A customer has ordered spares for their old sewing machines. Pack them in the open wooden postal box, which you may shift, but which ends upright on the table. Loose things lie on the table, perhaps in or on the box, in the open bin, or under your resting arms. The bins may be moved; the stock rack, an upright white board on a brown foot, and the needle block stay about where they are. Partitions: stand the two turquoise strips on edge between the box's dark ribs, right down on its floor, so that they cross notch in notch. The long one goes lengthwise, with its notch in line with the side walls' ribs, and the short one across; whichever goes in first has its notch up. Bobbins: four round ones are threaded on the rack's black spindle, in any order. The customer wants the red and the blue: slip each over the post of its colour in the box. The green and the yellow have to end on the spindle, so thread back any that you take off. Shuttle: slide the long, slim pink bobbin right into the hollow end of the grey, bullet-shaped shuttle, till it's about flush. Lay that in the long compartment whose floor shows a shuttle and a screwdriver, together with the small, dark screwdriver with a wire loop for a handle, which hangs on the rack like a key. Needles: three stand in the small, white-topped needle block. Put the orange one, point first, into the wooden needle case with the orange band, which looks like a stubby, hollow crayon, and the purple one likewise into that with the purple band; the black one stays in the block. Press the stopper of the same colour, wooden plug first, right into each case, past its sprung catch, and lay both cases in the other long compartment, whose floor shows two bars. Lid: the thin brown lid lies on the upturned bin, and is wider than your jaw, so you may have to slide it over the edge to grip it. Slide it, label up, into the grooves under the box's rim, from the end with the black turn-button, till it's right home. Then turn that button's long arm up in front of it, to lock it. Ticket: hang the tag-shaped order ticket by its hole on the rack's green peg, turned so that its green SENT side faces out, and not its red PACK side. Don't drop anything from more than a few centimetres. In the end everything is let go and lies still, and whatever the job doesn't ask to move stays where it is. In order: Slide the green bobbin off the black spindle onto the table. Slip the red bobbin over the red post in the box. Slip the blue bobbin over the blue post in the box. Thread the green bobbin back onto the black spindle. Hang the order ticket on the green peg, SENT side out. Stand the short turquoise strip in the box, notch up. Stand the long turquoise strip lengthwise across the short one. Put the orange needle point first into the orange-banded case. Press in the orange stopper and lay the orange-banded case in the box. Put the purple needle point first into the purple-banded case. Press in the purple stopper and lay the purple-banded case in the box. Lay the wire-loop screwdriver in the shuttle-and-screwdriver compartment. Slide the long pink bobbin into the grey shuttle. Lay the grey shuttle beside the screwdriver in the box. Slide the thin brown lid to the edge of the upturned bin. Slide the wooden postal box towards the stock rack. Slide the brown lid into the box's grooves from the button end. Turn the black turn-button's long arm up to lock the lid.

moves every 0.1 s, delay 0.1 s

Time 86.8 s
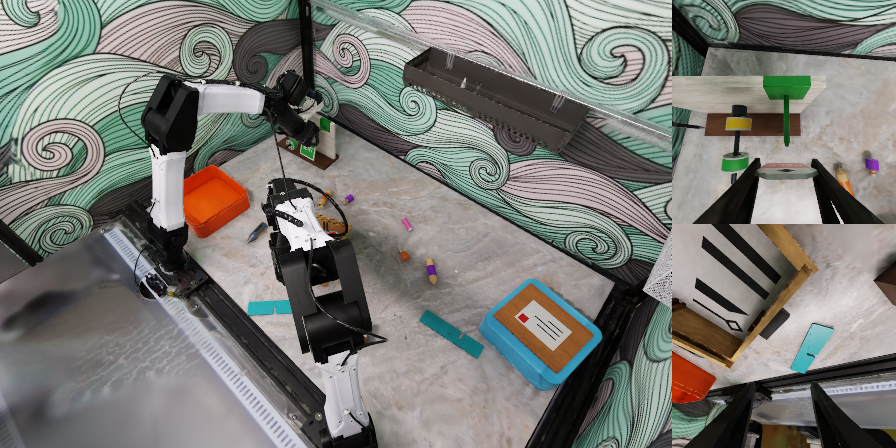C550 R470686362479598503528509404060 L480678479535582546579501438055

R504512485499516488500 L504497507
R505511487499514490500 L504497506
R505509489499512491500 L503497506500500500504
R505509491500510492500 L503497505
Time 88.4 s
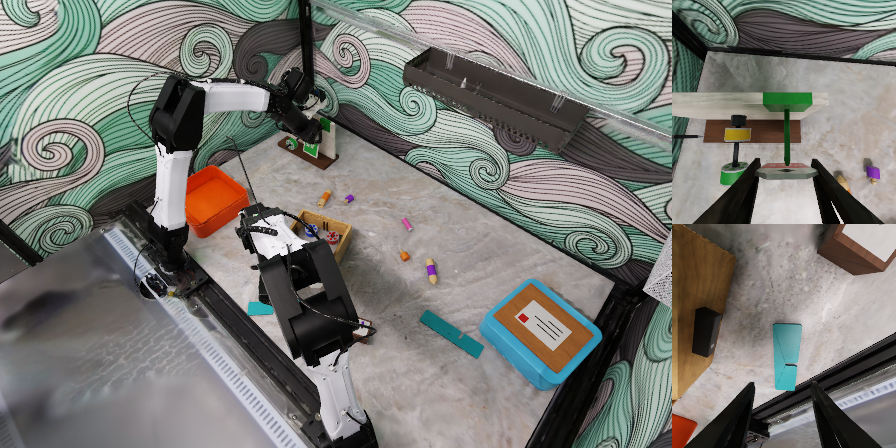C550 R468693354495600500510500401060 L481678481534582546579501439055

R504502497
hold
hold
L500499500500500500504
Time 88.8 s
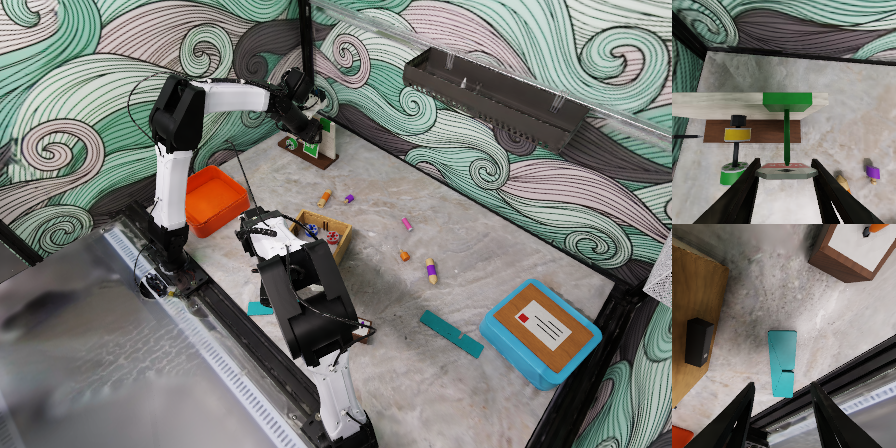C550 R469695353498600500509500400060 L482678481534582545579501439055

L500499500500501500490
L500499500500501500493
L500500500500500500493
L500500500500500500493
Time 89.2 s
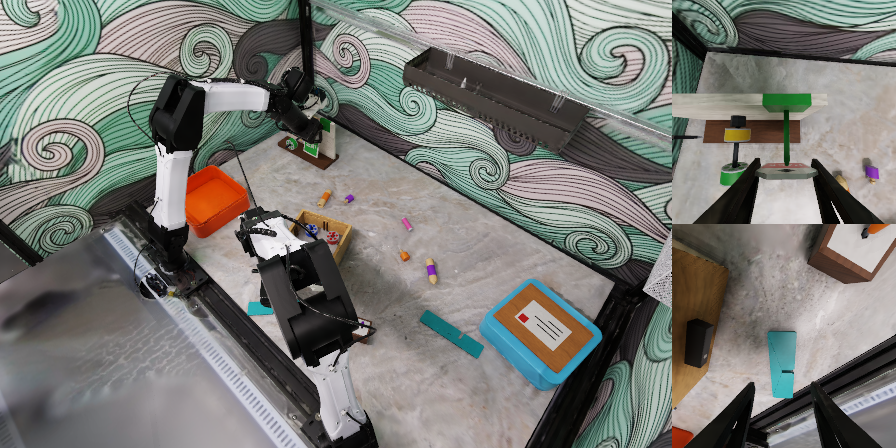C550 R469695353498600500508500400060 L482678481535582545579500439055

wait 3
R499506501 L501500501
R498513501501500501500 L502500503501500499490
R497518501 L503500504
R496520502 L503501504
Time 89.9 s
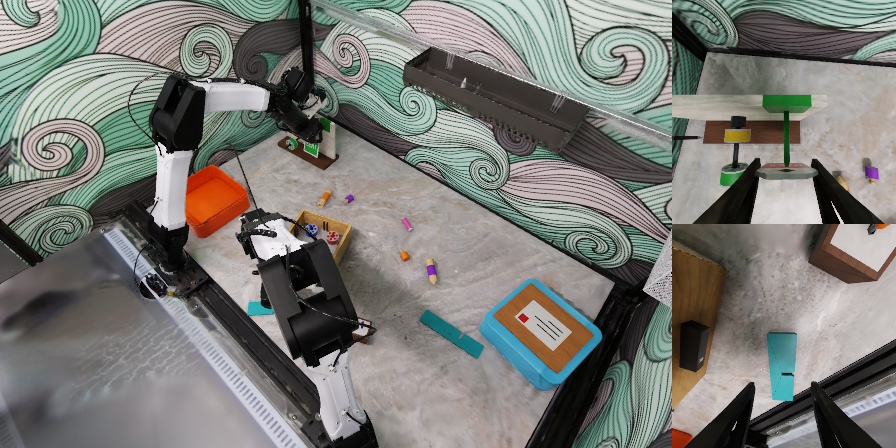C550 R469697353498600500509500400060 L482678481535582545579500439055

R496520503 L504500505502500498490
R497522502 L504499505503500498490
R498523501 L504498505503500498504
R498522500 L503498505502500498500
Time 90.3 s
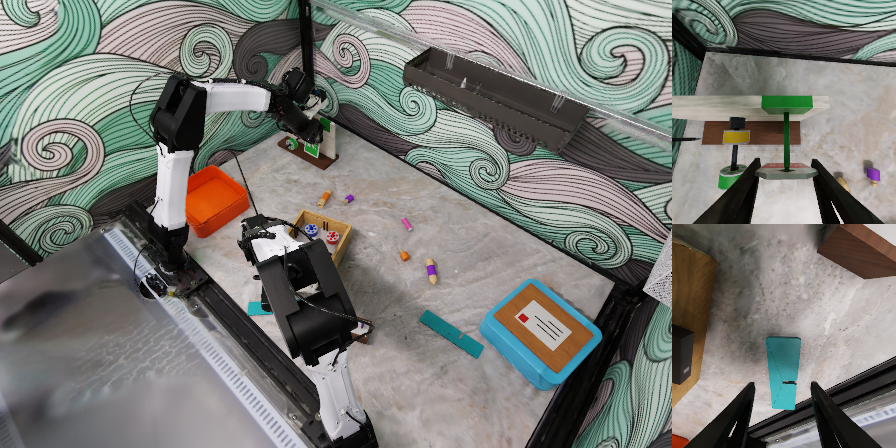C550 R469700354497600502509502400060 L482679482535582545579500439055

R498516501 L503499504502500498490
R499512500 L503499503
R499509500 L505499506503500498490
R500509499 L506500508503500497504
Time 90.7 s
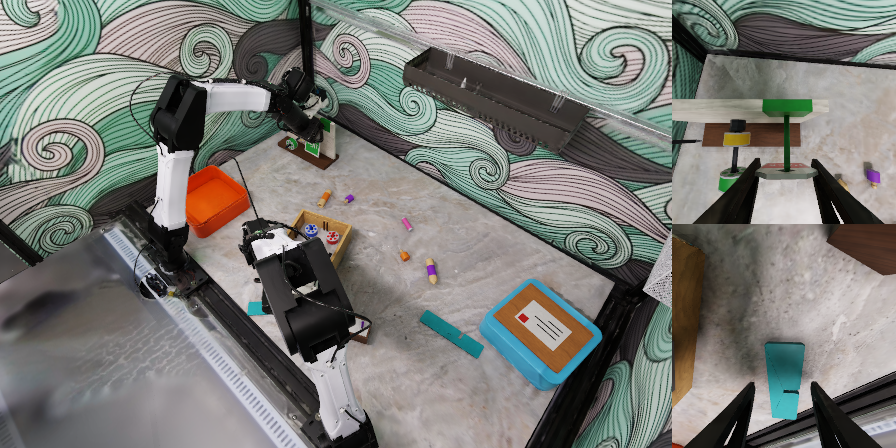C550 R468703354497600503509503400060 L483678483536581547579500439055

R500509498 L506502508503500497500
R500509498497501500500 L507502509504500497490
R500508498 L506501509504500497490
R500504498 L506501509504500497490
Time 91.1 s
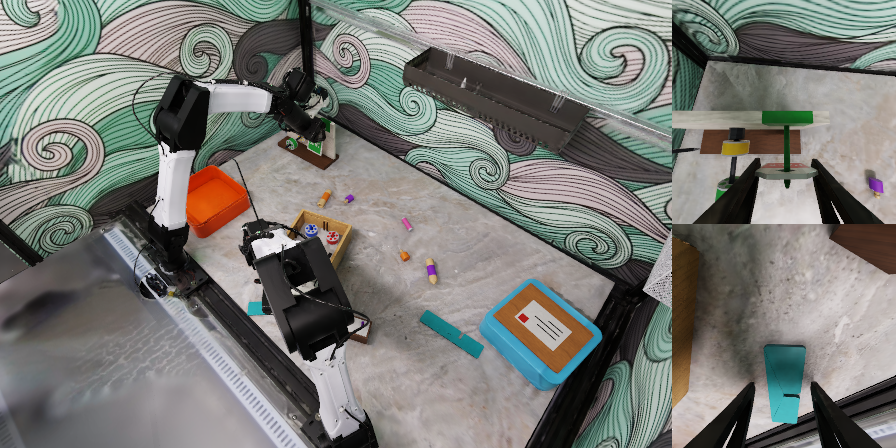C550 R469705354497600501508501400060 L485678485538578549579500439055

R499501499 L506502508503500498490
L504502506502500498504
L503502504
L502499503502500499490
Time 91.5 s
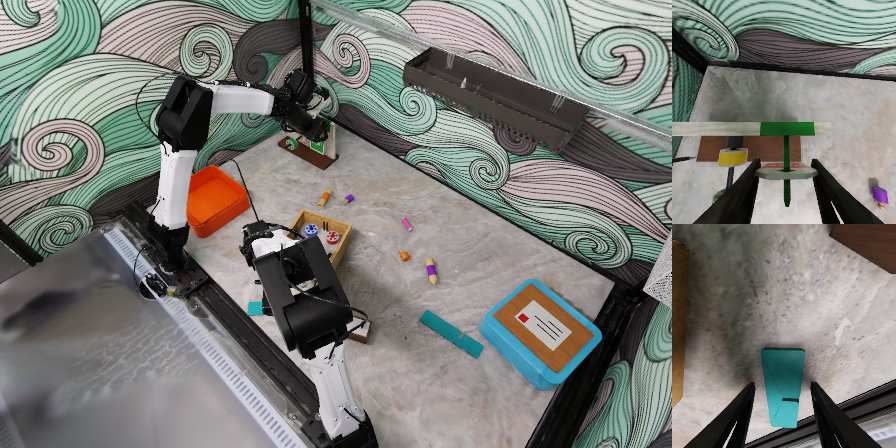C550 R469705354497600501508501400060 L486680487539577550579500439055

L502498503
L501499502
L501499501501500500504
L500500501
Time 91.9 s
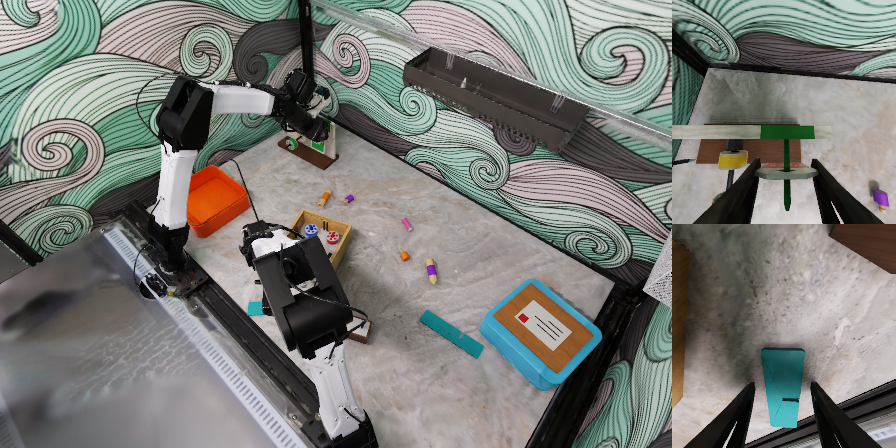C550 R469705354497600501508501400060 L486679487540576551579500439055

L500500501501500500490
hold
hold
L499502499500500501504
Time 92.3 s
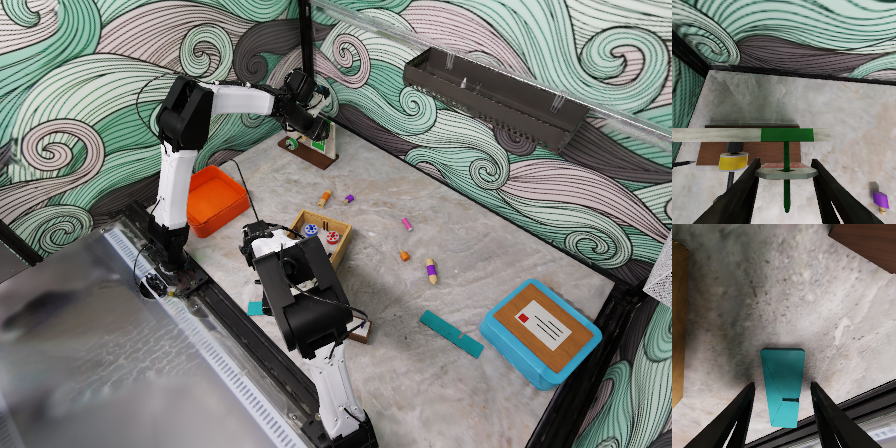C550 R469705354497600501508501400060 L487679488540576552579500439055

L499502499499500501490
L499502499499500501493
L499502498499500500493
L499502499499500500493
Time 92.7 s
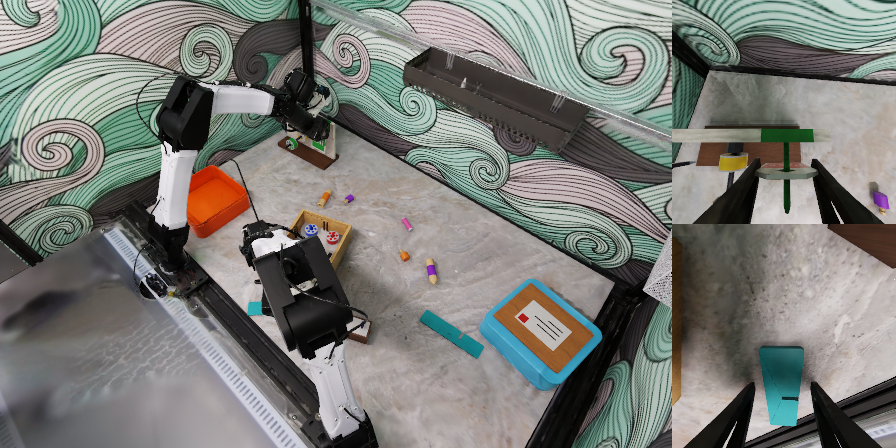C550 R468705353496600500508501400060 L487679488540576552579500439055

L499501499
R501500501500499499468 L499504498
R501500501500499500468 L499506498499500501490
R501500501500499499484 L499506498499500501517
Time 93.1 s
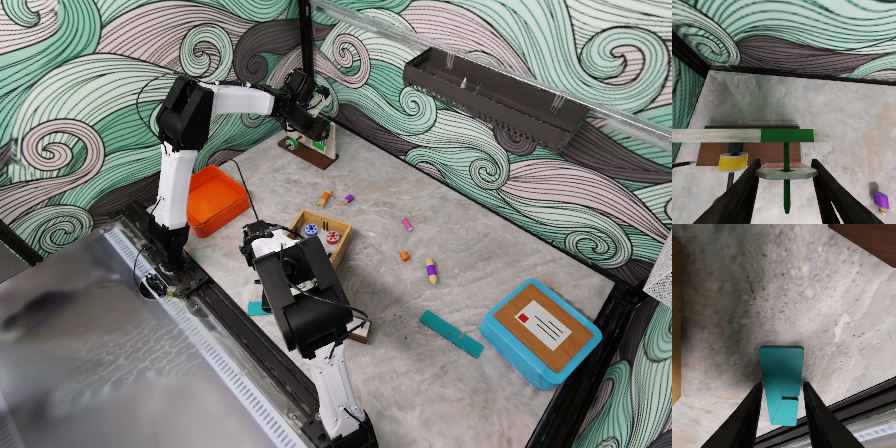C550 R468705353496600500508501400035 L487679488540576552579500439055

R501500500500500499493 L499506498499500501517
R501500500500499499493 L499506498499500501513
R501500501500500499493 L499506498
L499505498
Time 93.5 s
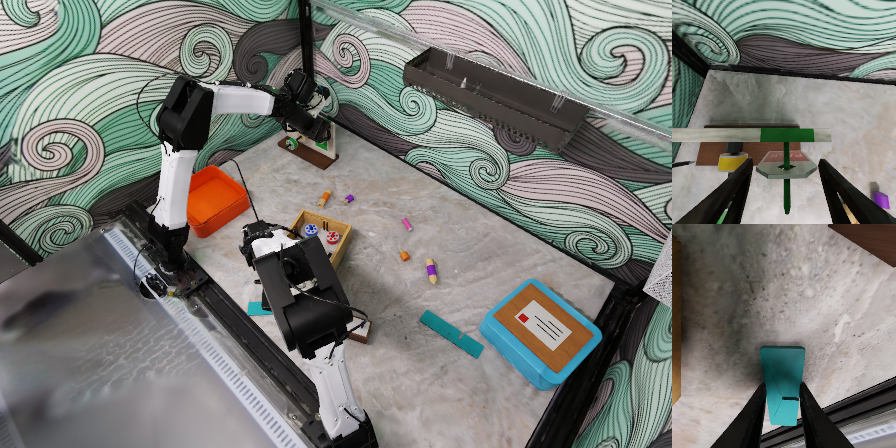C550 R468705353496600500508501400035 L487680487540576551579500439071

L500504498
L497500493
L493497487
L488492480
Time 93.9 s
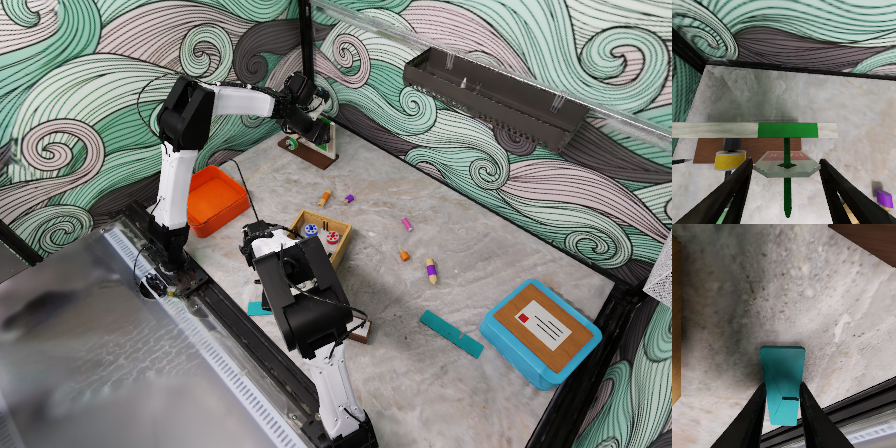C550 R468705353496600500508500400035 L485684485538579549579500439071

L486479478502501498500
L490466485505500495500
L496456492506500494500
L499459496506500495500
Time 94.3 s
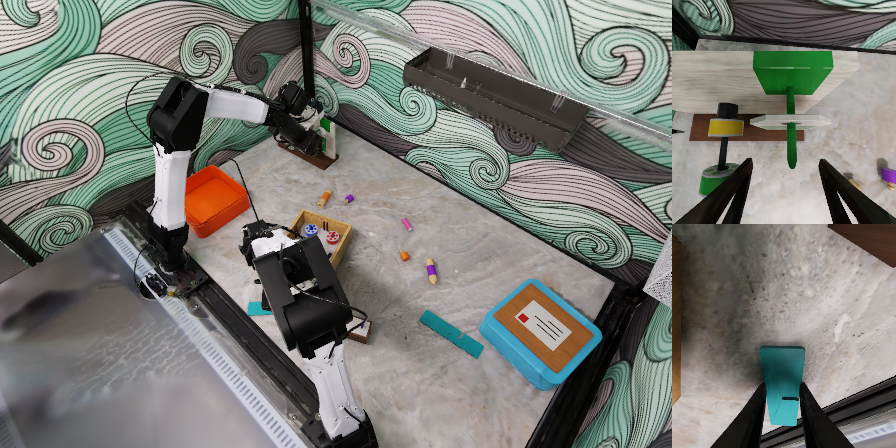C550 R468705353496600500508500400035 L480684479537580548579500439071

L499465495504500496500
L498469494503500497500
L498472493
L498472494
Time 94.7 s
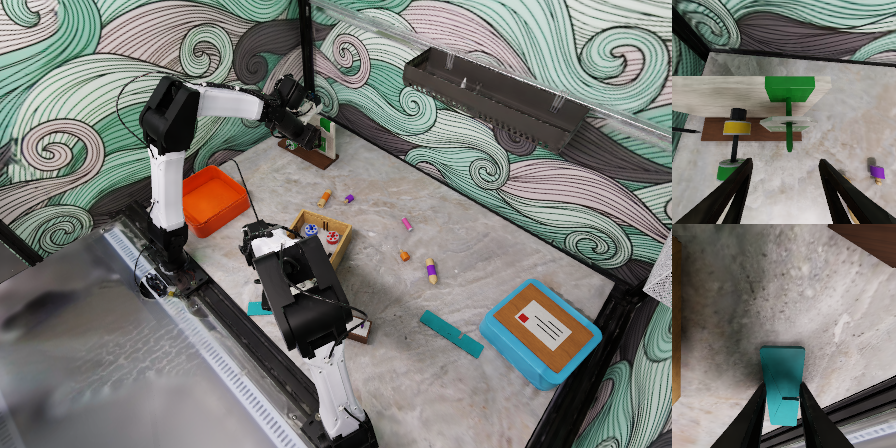C550 R468705353496600500508500400035 L480679479538578549579500439071

L499472495
L500471496
L501468497502500497500
L502467499503500497500
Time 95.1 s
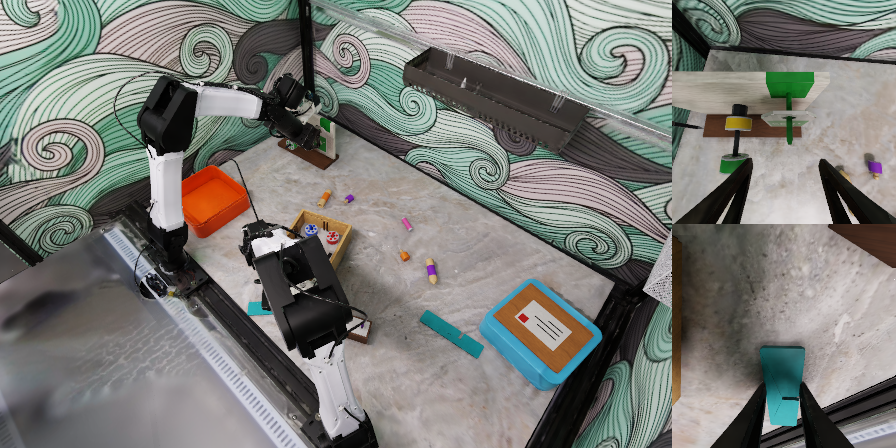C550 R468705353496600500508500400035 L479679478537580548579500439071

L503467499504500496500
L503470499504500496500
L502471499504500496500
L502471499504500496500
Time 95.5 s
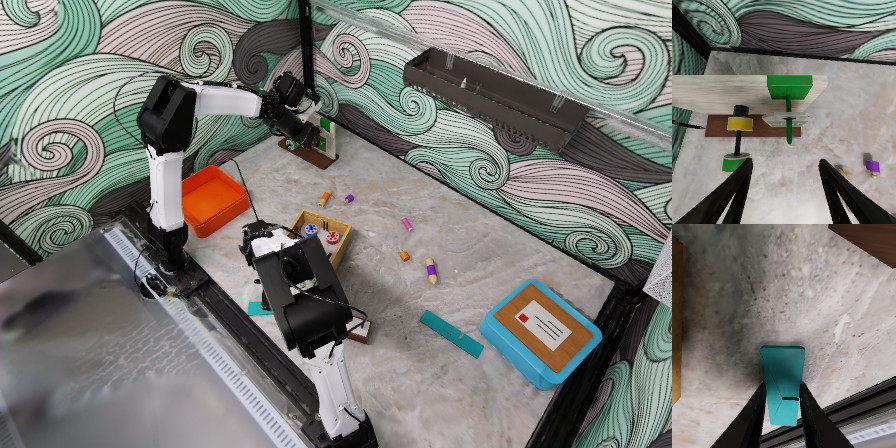C550 R468705353497600500508500400035 L479678478537580548579500439071

L503471499504500496500
L503474499503500497500
L503483500502500498500
L501495500
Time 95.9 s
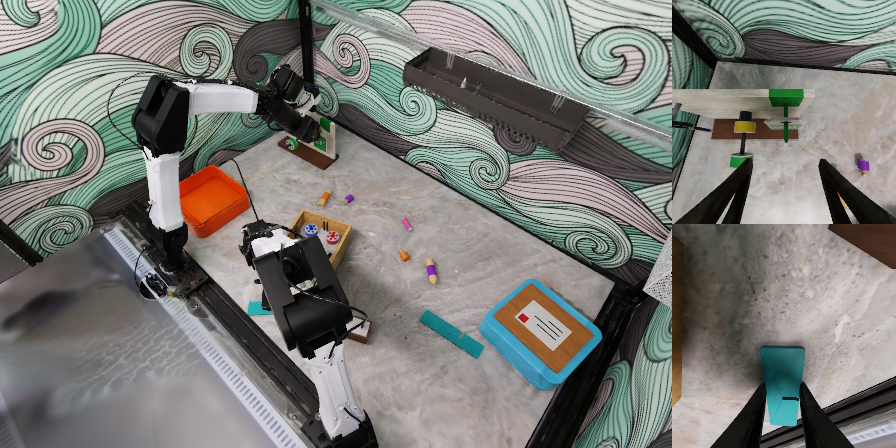C550 R468705354497600500508500400035 L480671478540577551579500438071

L498504499
L498506499
L499505500
L499504501
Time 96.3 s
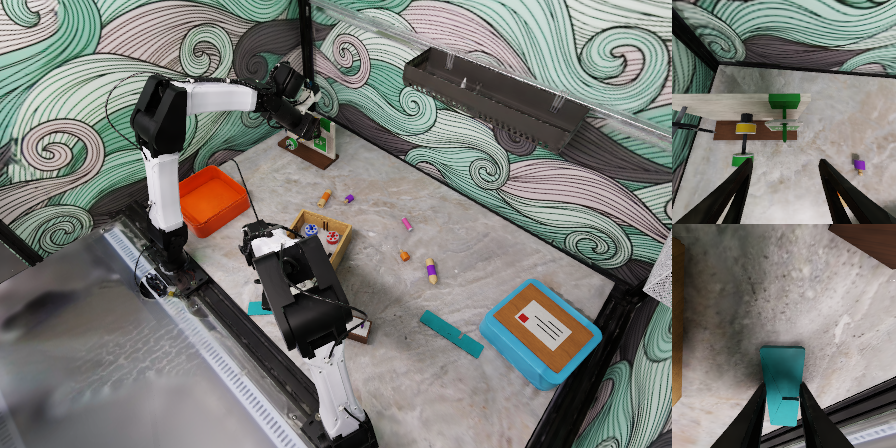C550 R468705354497600500508500400035 L480670478540576551579500438071

L500504501
L500504501
L500504501
L500503501
L500503501
L500503501
L500503501
L500503501
L500503500
L500503501
L500503500
L500503500
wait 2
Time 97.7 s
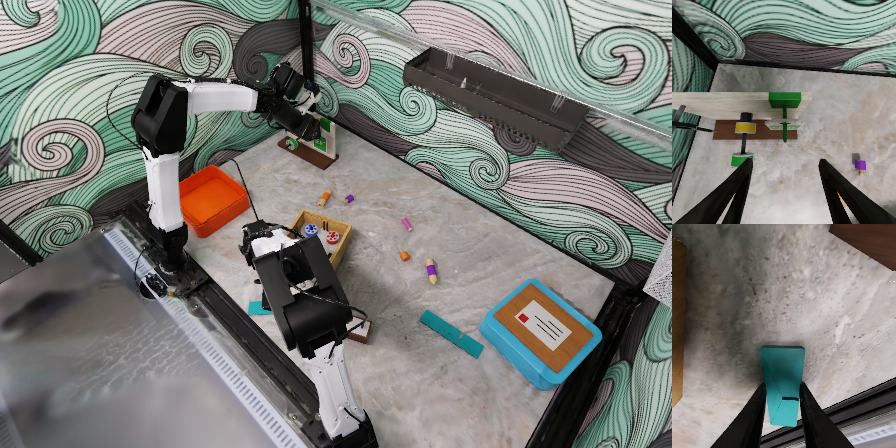C550 R468705354497600500508501400035 L480671478539577550579500438071

hold
R501490499
R501480498
R507467497499502504490
R511454497500504508490
R508458498501504509490
R512456497502506514490
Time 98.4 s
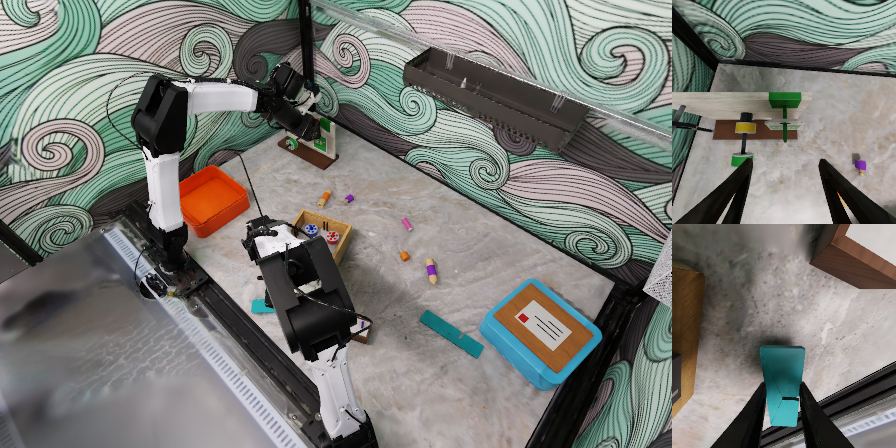C550 R472700354498600499505500400035 L480671478539577550579500438071

R515460493501507518490
R516464491500507518490
R521464490500507520490 L496498494500500499495
R519466490500507521490 L492496488501499498495
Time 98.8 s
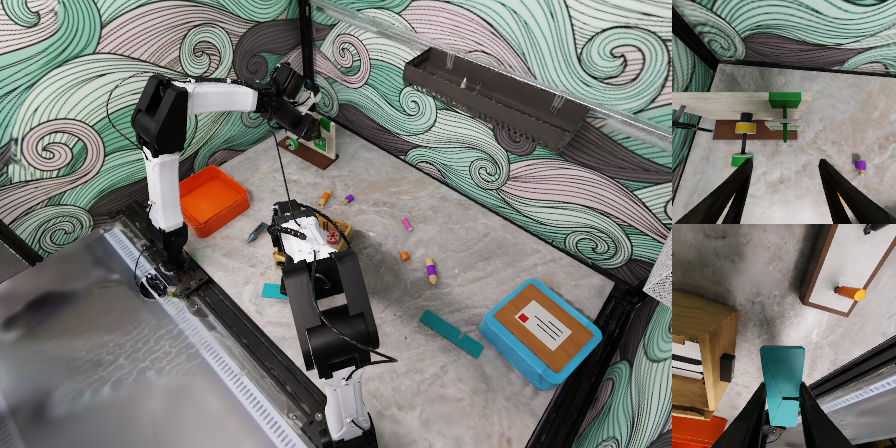C550 R480689355487599504494503400035 L480671478539577550579500438071

R514470489500505520490 L491494486
R515474495500506520490 L488479477503498494495
R512478501501505520490 L487466472506497490495
R512481505501505521490 L484463466507497489500
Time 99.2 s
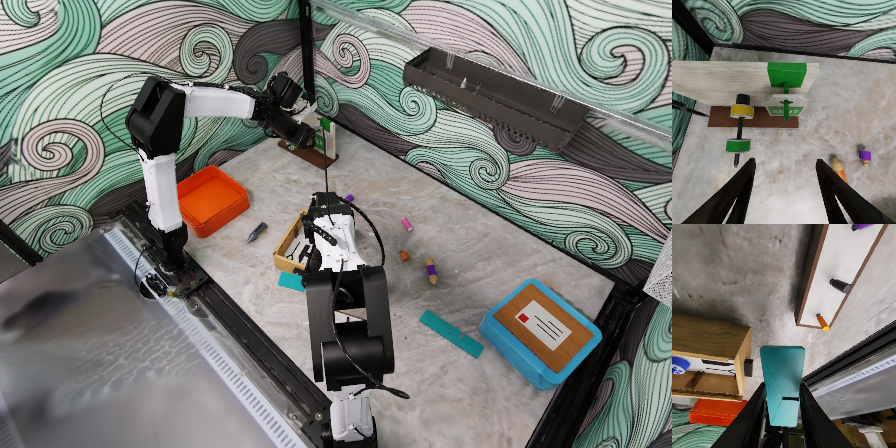C550 R491683355472596505482500402035 L475675471538578549580498440063

R513481513503506521490 L491466464507495487500
R512482518504506521490 L498471463507493485500
R511483521504506521490 L503477461506493485500
R512484521504506521490 L508480462506491484492
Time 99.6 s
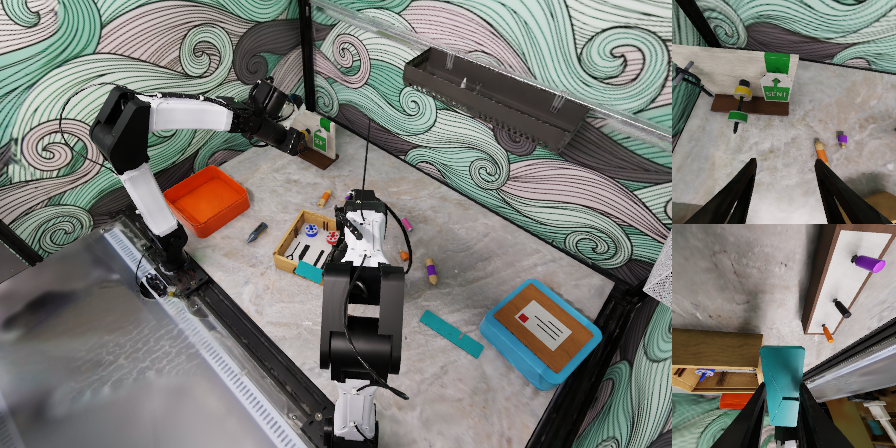C550 R499681359461592509473498404035 L472669459543573553582494442063

R512482522505506522490 L511479465507490483492
R512481523505507522490 L513479465507489482495
R512479526505507522490 L513480466506488482492
R511476530505508522490 L512480467506487481493
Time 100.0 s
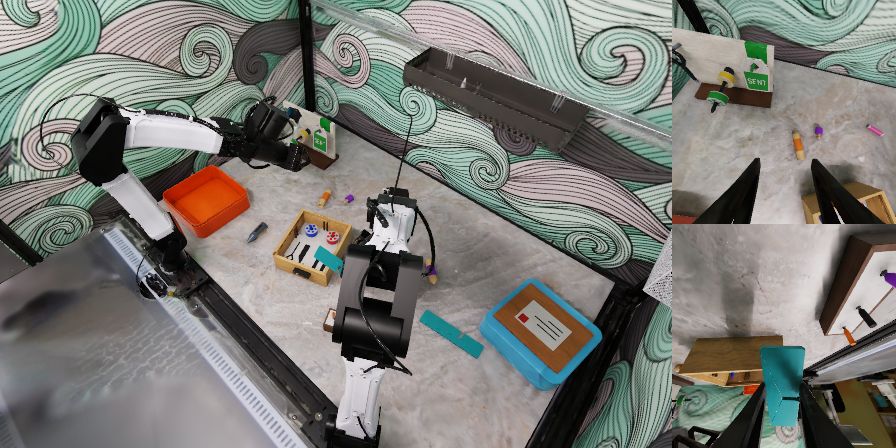C550 R507680366450585514464494407035 L477669444548565558583487446054

R511475532505508522490 L511480468505486481500
R503477522504505518490 L505482481504488485500
R502476524504505518490 L505481482504488485492
R503473528504506519490 L505482478504488485492
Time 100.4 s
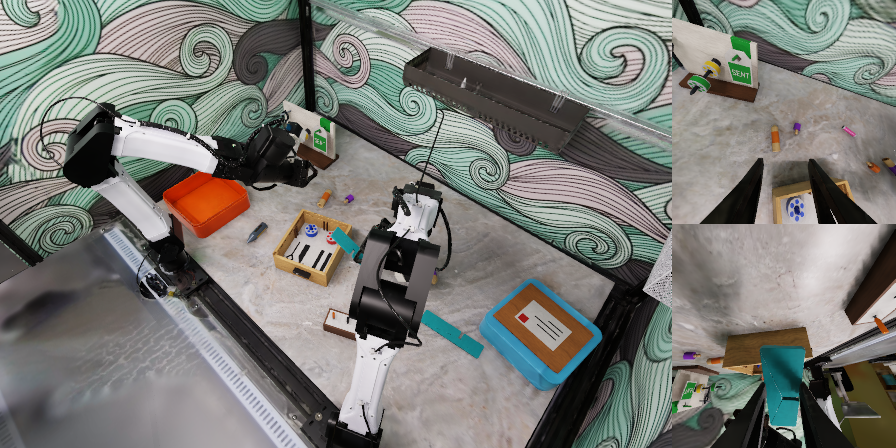C550 R515678376441578520457490410035 L483667432552556565585477452046

R508471537504508520490 L507484469504489484495
R505475527503507517490 L505486476504491487500
R503476523502506517490 L503486480504489486493
R502474522502506517490 L504487478504488486493
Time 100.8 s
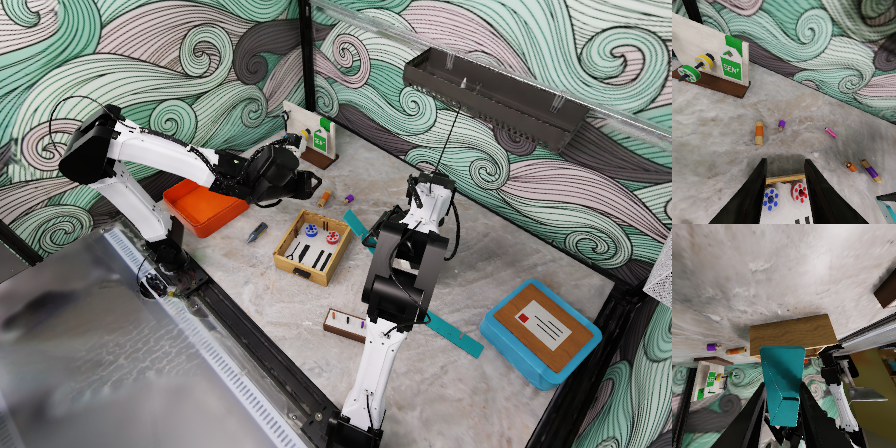C550 R519676385436572526452489413035 L487666421555549568584470455040

R506472530503507518490 L507490469503488486500
R504476521503507516490 L504494477503491490500
R500478514502505514490 L504493479503490489493
R496479509502504513490 L506488478503489486493
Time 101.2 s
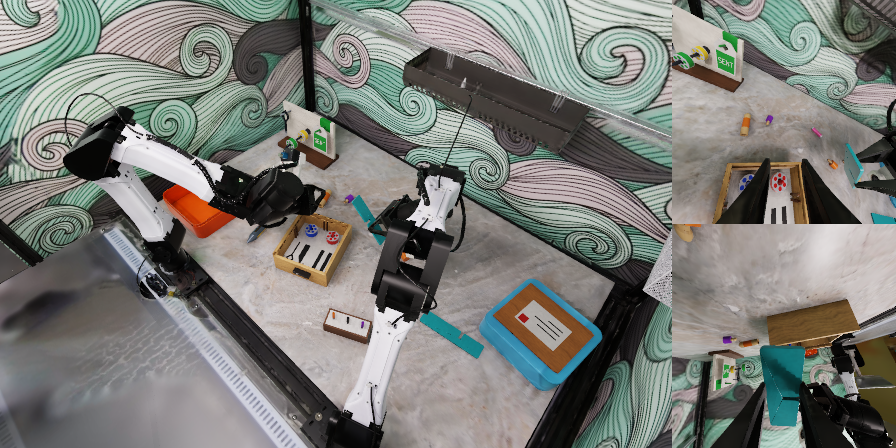C550 R524674393432567530448485416035 L490665410555541573583461459032

R498477513503504512490 L510488469503489485500
R497480510503503512490 L509487475502491488500
R496481506503503511490 L513484481502490487500
R494482503502502510490 L517486482502490488500
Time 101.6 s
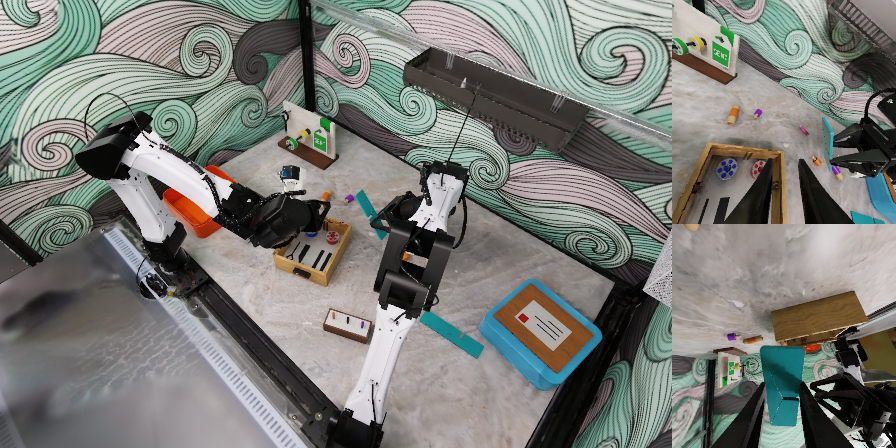C550 R525672396431565532447484417035 L496664399557533575579451462029

R493482502503501509490 L522490478503491489500
R493482502503501509490 L514492483503493493500
R494483502503501509490 L513491493503494494500
R495484502503501508490 L514489501503494495500
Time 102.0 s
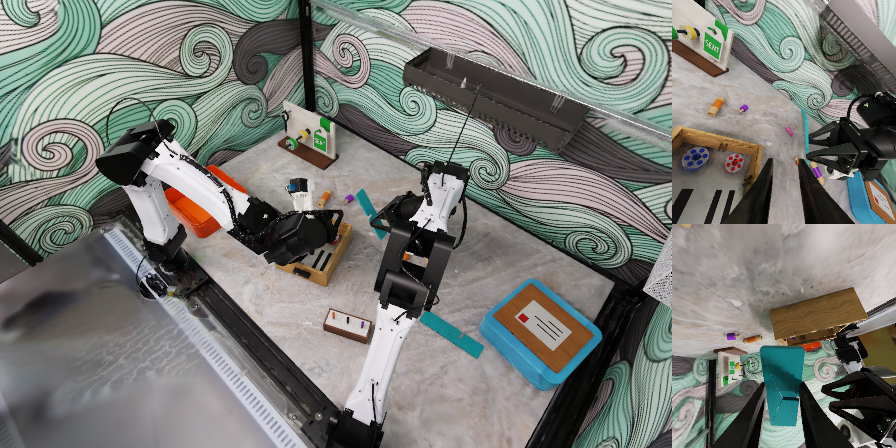C550 R524671396429563532447482417035 L503664392556528578576445465029

R496487502503501506490 L518490502503494496500
R497492502502500504490 L518491503503495497500
R497495501 L514491504502495498500
R498497501 L510491505502496498500
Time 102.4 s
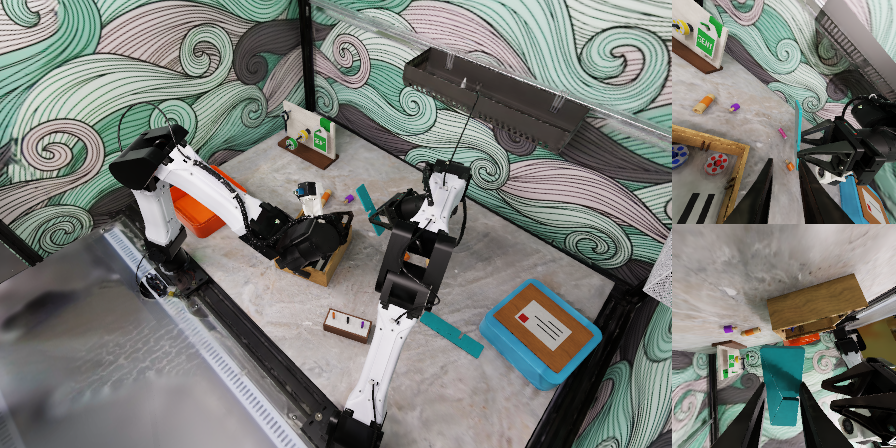C550 R524668397426558534447481417035 L509664391555525580574441467029

L508492504503496499500
L507493504503496500500
L508494504503496500500
L508493504503497500500
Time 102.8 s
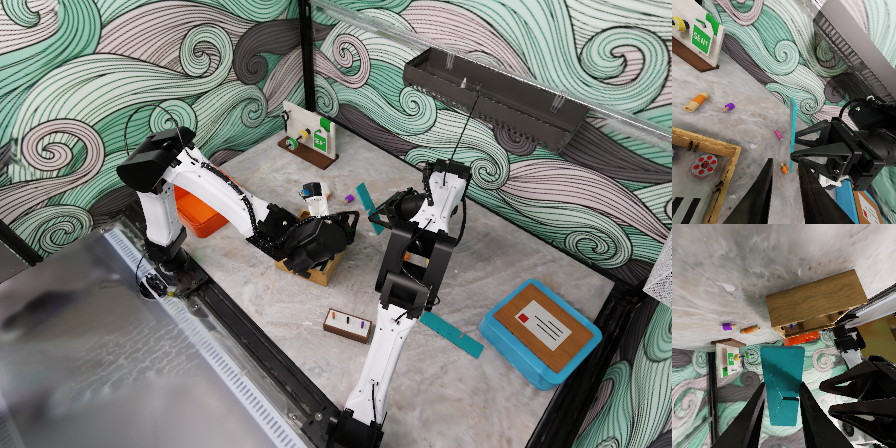C550 R523668397426558534447481417035 L513663391555524580573439468029

L506493505503497501500
L503493505503497501500
L501493505503497502500
L500494505503497502500
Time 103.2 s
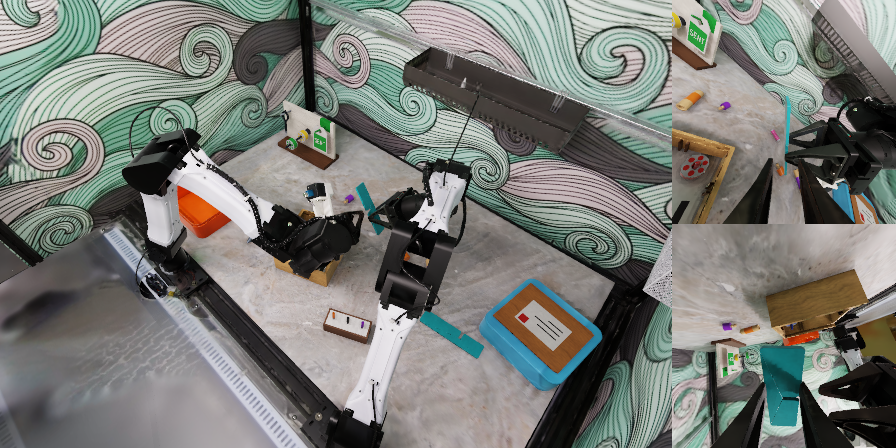C550 R523668397426558534447481417035 L514663391555523581572438469029

L499495505503497503500
L499495505503497503500
L498497504503498503500
L498499503502499503500
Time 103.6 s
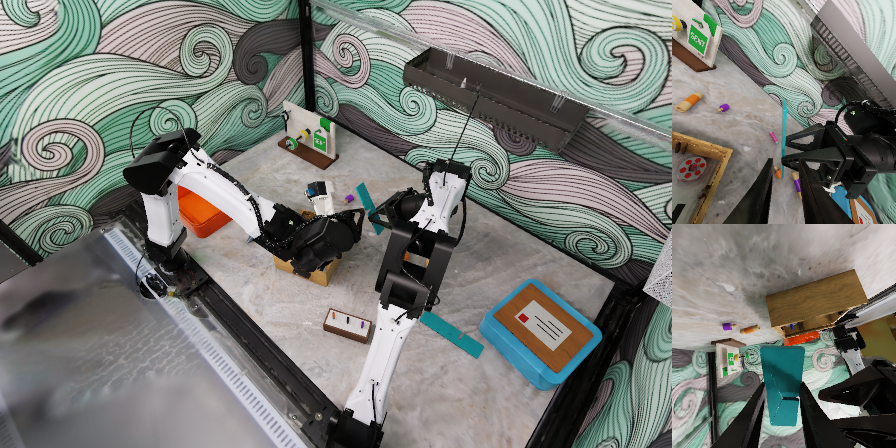C550 R523668397426558534447481417035 L515661392553522582572438470029

L498501502502500503500
hold
hold
hold
